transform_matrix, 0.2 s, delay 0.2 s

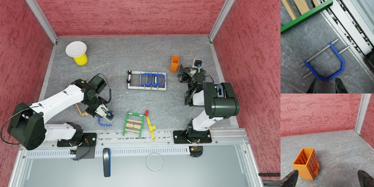R 377 -326 125, 98 -8 -17, -9 -99 -7, 99. L 118 168 73, -16 -22 -96, -78 63 -1, 27. Camera -195 -17 917, 46 -2 -89, -3 -100 0
right matrix: 0.167 -0.090 0.982 0.377 -0.085 -0.993 -0.077 -0.326 0.982 -0.071 -0.173 0.125; gripper: 0.099
left matrix: -0.608 -0.776 -0.164 0.118 -0.745 0.630 -0.220 0.168 0.274 -0.011 -0.962 0.073; gripper: 0.027

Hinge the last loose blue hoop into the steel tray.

right matrix: 0.167 -0.090 0.982 0.377 -0.086 -0.993 -0.077 -0.326 0.982 -0.071 -0.173 0.125
left matrix: -0.698 -0.690 -0.192 0.094 -0.668 0.724 -0.173 0.192 0.258 0.007 -0.966 0.059; gripper: 0.028
